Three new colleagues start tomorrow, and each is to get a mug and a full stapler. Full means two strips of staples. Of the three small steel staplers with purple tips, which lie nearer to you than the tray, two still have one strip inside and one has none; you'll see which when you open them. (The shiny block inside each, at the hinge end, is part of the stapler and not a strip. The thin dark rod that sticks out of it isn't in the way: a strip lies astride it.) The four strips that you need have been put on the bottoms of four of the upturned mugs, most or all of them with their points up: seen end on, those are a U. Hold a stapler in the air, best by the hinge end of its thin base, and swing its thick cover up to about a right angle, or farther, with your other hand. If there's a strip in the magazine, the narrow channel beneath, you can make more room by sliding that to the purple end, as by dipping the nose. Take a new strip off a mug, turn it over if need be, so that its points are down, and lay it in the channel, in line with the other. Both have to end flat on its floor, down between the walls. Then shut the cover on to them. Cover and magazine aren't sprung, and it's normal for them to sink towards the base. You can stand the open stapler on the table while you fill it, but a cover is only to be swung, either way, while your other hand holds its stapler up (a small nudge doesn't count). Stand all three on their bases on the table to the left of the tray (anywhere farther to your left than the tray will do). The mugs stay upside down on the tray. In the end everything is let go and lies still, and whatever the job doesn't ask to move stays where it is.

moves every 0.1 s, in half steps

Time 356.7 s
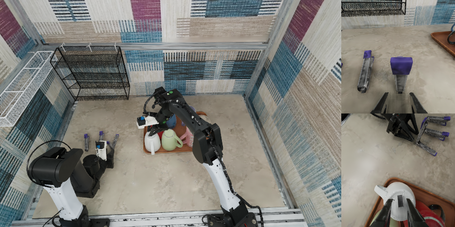C551 R474692372445580478457495590023 L420717366511537592599501488033

R497498501
hold
hold
hold
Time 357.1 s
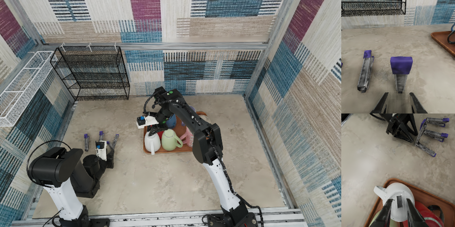C551 R474691372444580478457495590023 L420717366511538592599501488033

hold
R496506494501498498500
R491512489499496497500
R488520485499494497500
R491524484497494497500
R488530481496492494500
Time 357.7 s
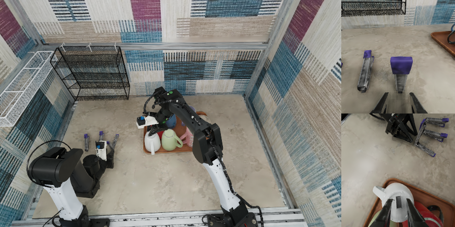C551 R473692372444580478457494590023 L420717366511538592599501488033

R486528478496492494500
R488534481496490494500
R491540484494492494500
R494544487494492494500
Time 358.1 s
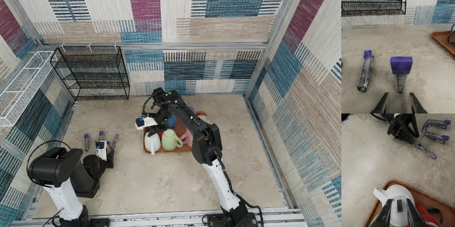C551 R472692371444580477455494589023 L420717366511538592599501488033

R496544488492494493500
R496544488492494493500
R496544488492494493500
R496544488492494493500
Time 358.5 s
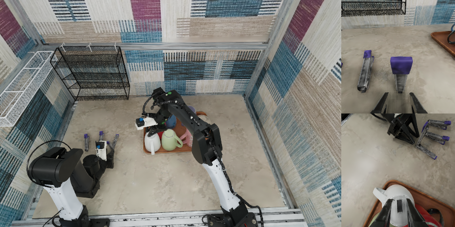C551 R472692371444580477454493589023 L420717366511538592599501488033

R496544488492496493500
R496544488492496493500
R496540488492496493500
R498534489494496494500
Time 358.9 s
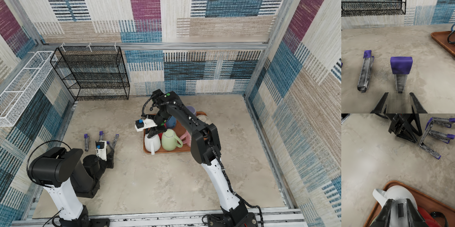C551 R471695370445580475453495588023 L420717366511538592599501488033

R501520492496498494500
R505512498
R504512499
R506510502
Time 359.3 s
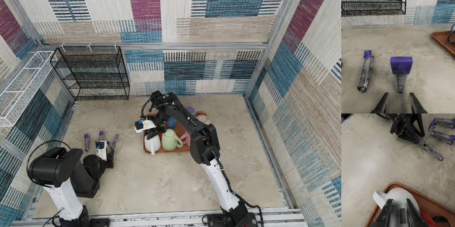C551 R471696370445579473452496588023 L420717366511538592599501488033

R506508502
R506508502
R506508502
R506508502
R506508502
R506508502
R506508502
R506508502
R504506501
R504506501
R504506501
R504506501
R504506501
R504506501
R504506501
R504506501
R504506501
R504506501
R506506506501502498495
R509508510501502498495
R510510514501502498495
R513510517
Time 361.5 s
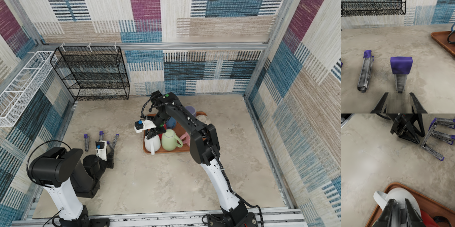C551 R471696369445579473452497588018 L420717366511538592599501488033

R509510516
R509510516
R509510516503502499495
R507510515503502499495
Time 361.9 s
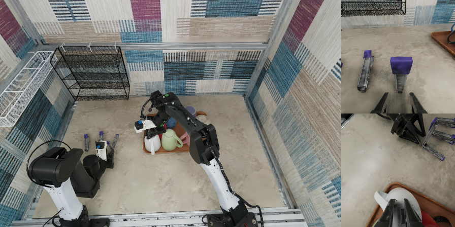C551 R471696369446580472452497588016 L420717366511538592599501488033

R507510515504502499495
R507510517504502499495
R509510518504502499495
R509510516504502499495
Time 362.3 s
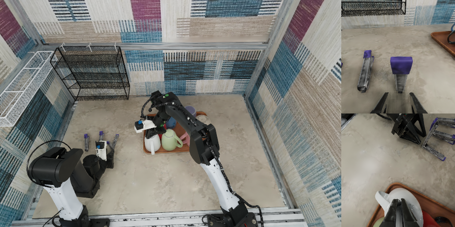C551 R471696369446579472452498587006 L420717366511538592599501488033

R509512516504502499495
R509512518
R508512520506502500500
R508512520506502500500
R508512520506502500500
R508512520506502500500
R508512520506502500500
R508512520506502500500
R508512520506502500500
R508512520504502499500
R508512520504502499500
R508512520506502500500
R508512520506502500500
R508512520504502499500
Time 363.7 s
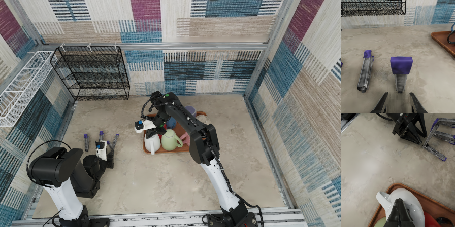C551 R471696368446579471452499587000 L420717366511538592599501488033

R508512520504502499500
R508512520504502499500
R508512520506502500500
R507512522506502500500
R504494512506504500500
R501478503506504500500
R502478505506504500500
R504480508506504500500
R503480510508504503521
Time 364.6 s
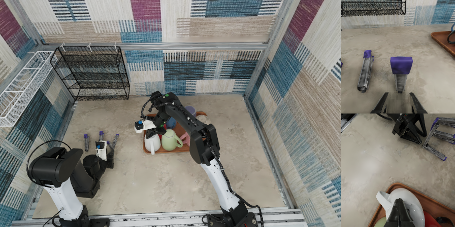C551 R471696368446579471452499588003 L420717366511538592599501488033

R503480510508504503521
R502480511508504503514
R499480516509504505500
R497480514509504505500
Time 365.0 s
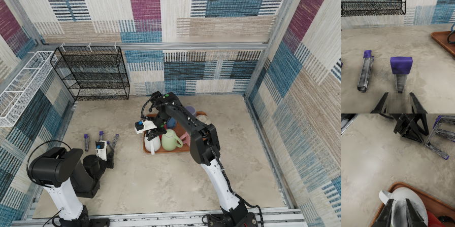C551 R472696368448580472452500588020 L420717366511538592599501488033

R496480511509504505500
R496478511506504506500
R498476512502504507500
R495474507499502508500
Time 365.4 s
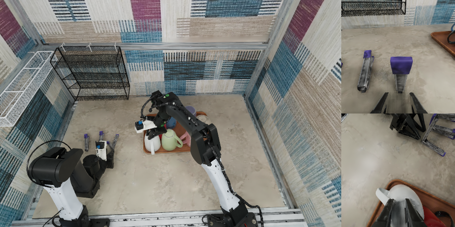C551 R473696370448582476454498589020 L420717366511538592599501488033

R498472512501504509500
R499470515501504511500
R497472509498504512500
R497472509498502512500
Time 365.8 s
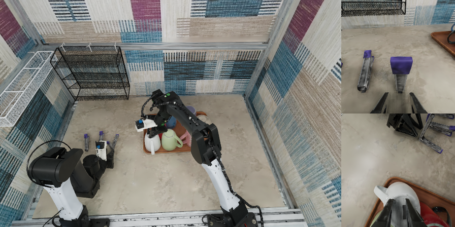C551 R473696371449583478456497590020 L420717366511538592599501488033

R492474504498500512500
R490474499498498512500
R487476494495498513500
R486474493495498513500
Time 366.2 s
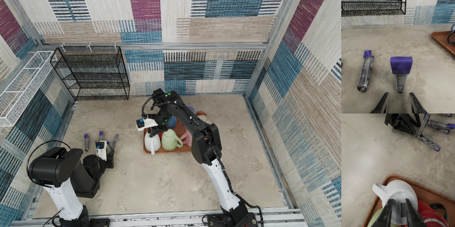C551 R474695373449583480457496590020 L420717366511538592599501488033

R486476493495498513500
R488478492495498513500
R491486490494498511500
R494490492495498507500
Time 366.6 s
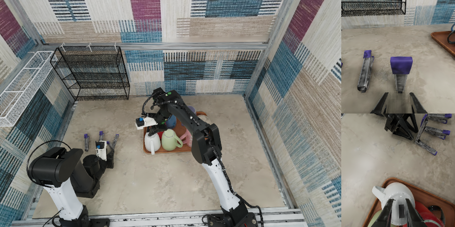C551 R473693372445581479457495590020 L420717366511538592599501488033

R496492492
R499496496
R501498496
hold
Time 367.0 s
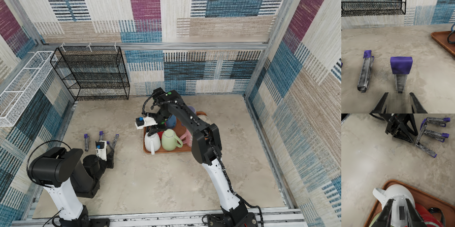C551 R472693372444580477457495590020 L420717366511538592599501488033

hold
R504500501499500497500
R505502504499502497500
R505504510497506497500
R507512515495508496500
R506512513495508496500
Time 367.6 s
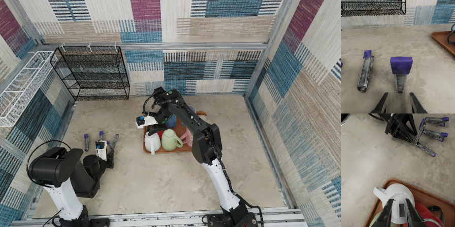C551 R473692373444580478458495591020 L420717366511538592599501488033

R506520515493510495500
R504526512491510495500
R502526511491510495500
R501526509493506495500
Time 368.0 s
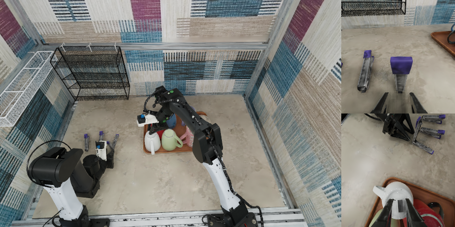C551 R474691374443580479461497592020 L420717366511538592599501488033

R499526508493504495500
R498526506495504496500
R498526506495504496500
R499526504495502496500
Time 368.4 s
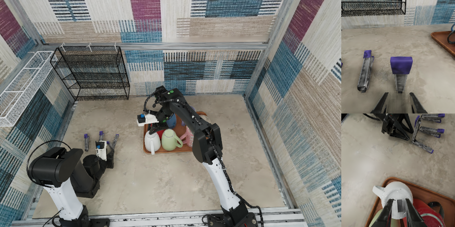C551 R474692374443580479462498593020 L420717366511538592599501488033

R499524504
R499520504
R499508504
R501496504
